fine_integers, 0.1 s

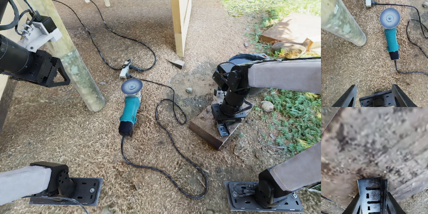R 236 -225 80, -3 -2 -100, 11 -99 1, 36. L 211 277 334, 44 -12 -89, -26 -97 0, 56. Camera -82 -4 600, 61 3 -79, 3 -100 -2
23647,-22517,8039,31225,1688,-453,3644,21055,27656,33433,29714,-3884,7099,5559

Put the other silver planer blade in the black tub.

25192,-22966,15108,31343,816,255,1548,21063,27684,33427,29715,-3885,7096,5588
